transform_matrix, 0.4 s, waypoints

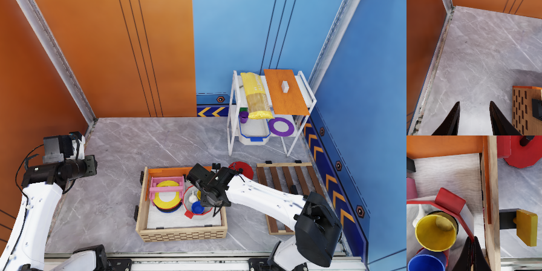R 209 -90 126, 30 0 -95, -4 -100 -2, 3. L 291 357 238, 62 11 -77, 18 -98 1, 40. Camera -140 -52 891, 65 0 -76, -1 -100 -1
right matrix: 0.954 -0.043 0.298 0.209 -0.046 -0.999 0.003 -0.090 0.297 -0.016 -0.955 0.126; gripper: 0.003
left matrix: 0.761 0.177 0.624 0.291 0.140 -0.984 0.108 0.357 0.634 0.005 -0.774 0.238; gripper: 0.040

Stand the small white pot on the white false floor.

right matrix: 0.963 -0.043 0.265 0.202 -0.036 -0.999 -0.032 -0.097 0.266 0.021 -0.964 0.108; gripper: 0.000
left matrix: 0.761 0.177 0.624 0.291 0.141 -0.984 0.108 0.357 0.634 0.006 -0.774 0.238
